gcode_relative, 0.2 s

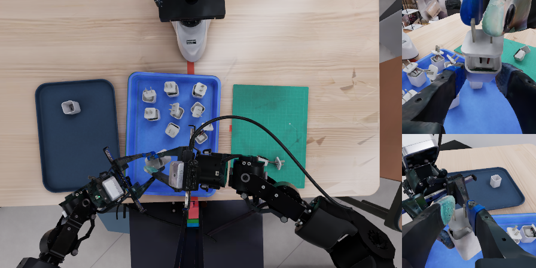R 228 84 207, 11 97 -23, 99 -12 -3, 15. L 226 78 154, 47 -88 -5, -88 -47 1, 31. Camera 298 -14 724, -3 -2 -100, -4 -100 2

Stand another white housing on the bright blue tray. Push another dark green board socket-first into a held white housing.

T1 G91 G1 X-1.2 Y1.3 Z1.4 A0.8 B0.2 C0.4 S28.0
T2 G91 G1 X0.0 Y0.0 Z0.0 A0.0 B0.0 C0.0 S0.0
